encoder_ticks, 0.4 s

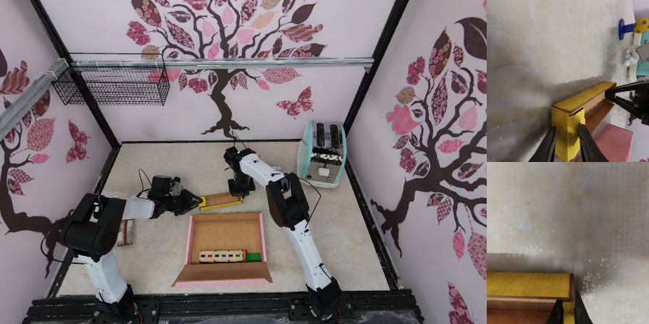R joints 30 140 120 -69 -4 20, 411 -61 15, -2 6 -100, 17 -98 -6, 8. L joints -13 108 48 10 35 -44, 383 114 27, 40 -68 -62, 11 -63 77, 24. Camera -143 -54 879, 65 -2 -76, -3 -100 0
2394,3646,3411,1262,2008,2272,8,1904,3273,2598,2167,2451,1546,24

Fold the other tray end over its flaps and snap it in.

2396,3647,3415,1260,2010,2274,0,1886,3289,2719,1939,2407,1621,22
